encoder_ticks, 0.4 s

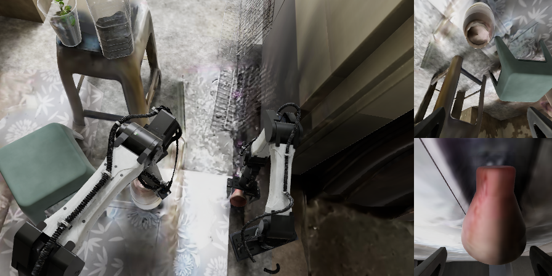R joints -22 165 65 -20 -4 7, 164 -353 49, -44 24 -87, -50 -87 1, 92. L joints -50 116 108 -79 -14 107, 291 23 470, 22 11 -97, -41 91 1, 94. Camera 44 26 1244, 32 -25 -91, -30 -94 16
1803,3931,2792,1822,2004,2133,92,1484,3365,3274,1155,1888,3263,94

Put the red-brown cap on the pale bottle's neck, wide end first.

1795,3993,2826,1862,2008,2123,94,1484,3365,3274,1155,1888,3263,94
